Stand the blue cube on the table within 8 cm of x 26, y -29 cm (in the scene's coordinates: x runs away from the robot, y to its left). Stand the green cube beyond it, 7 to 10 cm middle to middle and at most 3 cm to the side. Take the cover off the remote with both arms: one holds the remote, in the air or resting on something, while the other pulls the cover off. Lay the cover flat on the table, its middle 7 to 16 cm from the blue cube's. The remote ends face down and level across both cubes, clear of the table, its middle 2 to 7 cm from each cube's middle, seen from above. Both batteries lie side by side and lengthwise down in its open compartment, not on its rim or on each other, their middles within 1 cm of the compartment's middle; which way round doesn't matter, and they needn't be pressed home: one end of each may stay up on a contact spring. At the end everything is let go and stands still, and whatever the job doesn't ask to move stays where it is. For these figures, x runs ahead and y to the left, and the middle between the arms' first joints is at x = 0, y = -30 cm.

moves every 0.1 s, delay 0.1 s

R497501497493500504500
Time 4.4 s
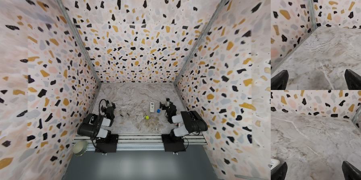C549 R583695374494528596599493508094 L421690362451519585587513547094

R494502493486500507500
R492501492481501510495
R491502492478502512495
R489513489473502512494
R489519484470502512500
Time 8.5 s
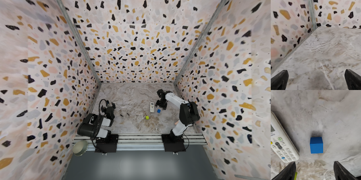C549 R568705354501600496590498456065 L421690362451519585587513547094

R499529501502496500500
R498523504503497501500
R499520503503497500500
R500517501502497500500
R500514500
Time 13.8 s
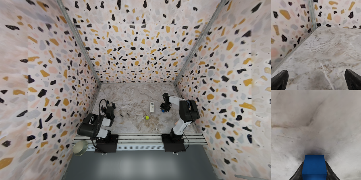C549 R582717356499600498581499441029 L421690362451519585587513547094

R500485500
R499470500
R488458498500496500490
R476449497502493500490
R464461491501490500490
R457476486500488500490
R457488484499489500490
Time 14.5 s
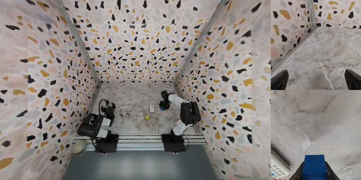C549 R572706354499600498587500450029 L421690362451519585587513547094

R457491486500489500490
R456492488501490500490
R455492489501490501490
R455492491501490501490
R455493493501490501490
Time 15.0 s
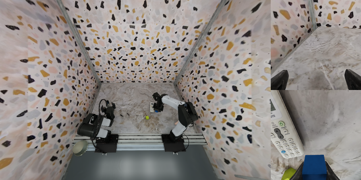C549 R556705349500600499593499464029 L421690362451519585587513547094

R454495492500490500490
R454495491500490500490
R454495490500489500490
R455494490500489501490
R455495490500489501490
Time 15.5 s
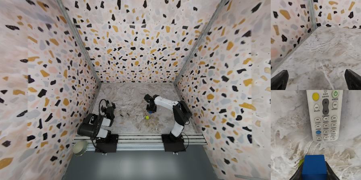C549 R538706345501600499598499479029 L421690362451519585587513547094

R455495490500489501490
R454495489500489500490
R454497488500489500490
R455498488500489500490
R460499488499490500490
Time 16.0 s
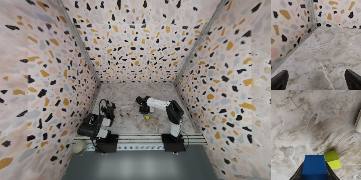C549 R518707341500600499600500496029 L421690362451519585587514547094

R473498492499493500490
R485505495499496500490
R493511496
R494515497
R495517497
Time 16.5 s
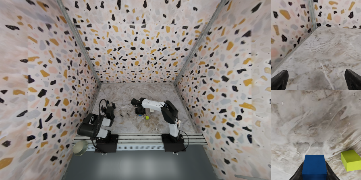C549 R513710339501600498600499501029 L421690362451519585587514547094

R495515497
R495512498
R495510498
R496510498
R497510497
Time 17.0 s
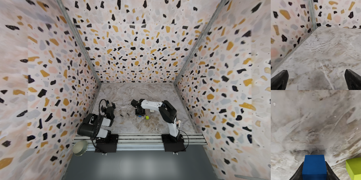C549 R513715340501600498600499500029 L421690362451519585587514547094

R497510497
R497508497
R497505497
R497502497
R497501497
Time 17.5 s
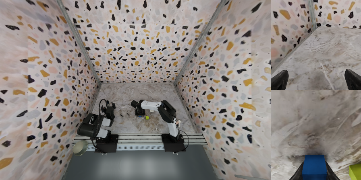C549 R512717340501600499600499500029 L421690362451519585587514547094

R497501497
R497501496
R498501497
R498501497
R498501497
R498501498
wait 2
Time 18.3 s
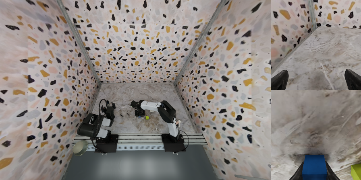C549 R512717339501600499600499501029 L421690362451519585587514547094

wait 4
R501501501500499500524
R501501501500499500524
R501501500500500500521
hold
hold
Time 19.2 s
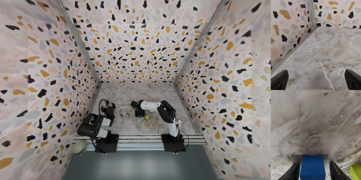C549 R512717339502600498600498501051 L421690362451519585587514547094

hold
R499486501
R499473501
R503460501501499501500
R505447501501498501500
R520449498502495502507
R531455495502492502507
R539465493501491501500
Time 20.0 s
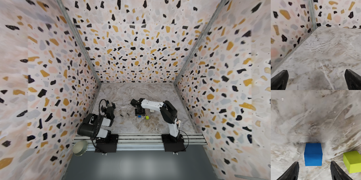C549 R516706338500600499600500505058 L421690362451519585587514547094

R531478494500493500500
R525485495500492500507
R522487495501493500507
R523486496501493501500
R520484498502494502500
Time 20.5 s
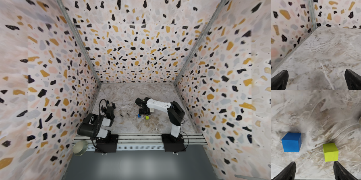C549 R525704336502600497599498512064 L421690362451519585587514547094

R517485499502495502500
R514487498502495502500
R513487498502496502500
R512487499502496502500
R512487500503496502500
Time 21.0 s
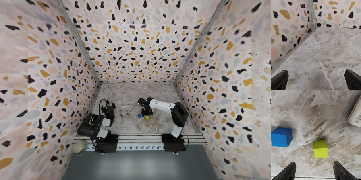C549 R530703335502600497599499516064 L421690362451519585587514547094

R511488500503497502500
R508489499502497501500
R505488501502498502500
R504489501502499502500
R503489501503499502500
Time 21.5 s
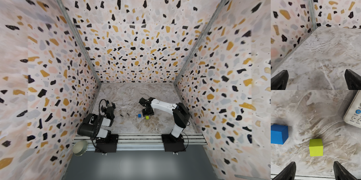C549 R531702335502600497598499518064 L421690362451519585587514547094

R503489501503499502500
R503489501503499502500
R503490501
R503495500
R503499499
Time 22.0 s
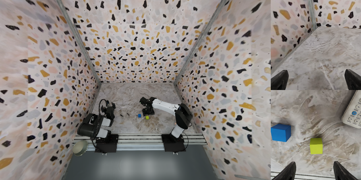C549 R531699336499600499598501519064 L421690362451519585587514547094

R503501499
hold
hold
hold
R501514500500499499500
R501525499500498499500
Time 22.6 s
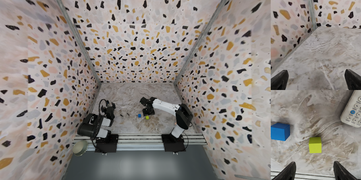C549 R532700335500600499598500519064 L421690362451519585587514547094

R500532499500497500500
R495523503
R492521506502498502500
R491520506
R493522505
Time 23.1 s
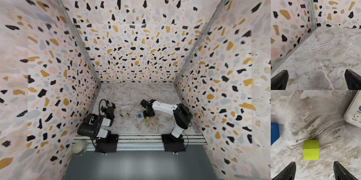C549 R534709334501600498598499521064 L421690362451519585587514547094

R494521503
R494517504
R494513504
R494512503
R495514503
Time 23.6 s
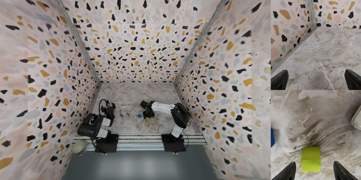C549 R534713334500600499598500521064 L421690362451519585587514547094

R496515502
R496515501
R496512502
R495509502
R495507502
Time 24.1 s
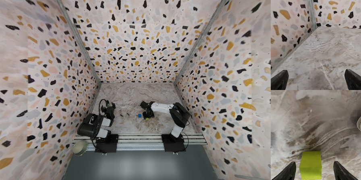C549 R534715334500600499598500522064 L421690362451519585587514547094

R496507501
R496507501
R497507501
R498505501
R498502501
